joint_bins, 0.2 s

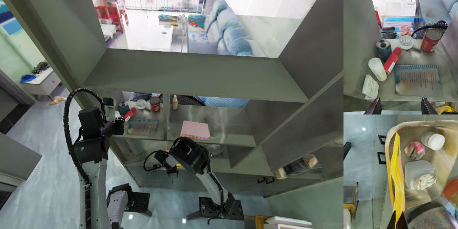R joints 54 135 58 -6 18 -48, 246 20 150, 31 -9 -95, 94 20 29, 2. L joints 19 52 66 -48 15 9, 275 276 617, 85 1 -53, 2 -100 1, 47. Camera -81 31 1127, 62 1 -79, 6 -100 3

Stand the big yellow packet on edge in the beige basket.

127 132 130 130 127 127 0 128 128 128 128 128 128 129
